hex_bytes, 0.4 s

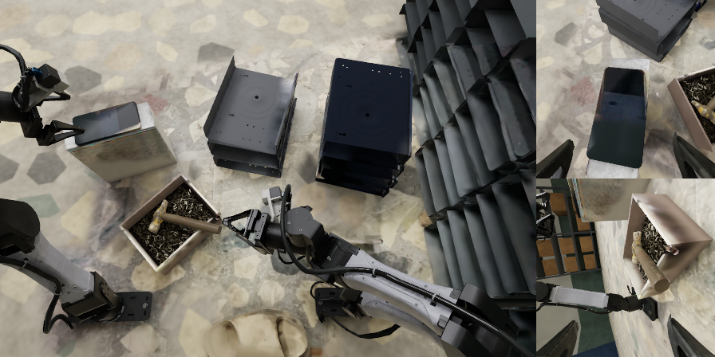R -70 698 183, -91 31 26, 30 95 -11, 79. L -433 573 409, 56 73 39, 47 10 -87, 91. Camera 875, 1 91 40, 100 -1 0

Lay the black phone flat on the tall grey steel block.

80080080080080080020B7FD8058028047FA805000
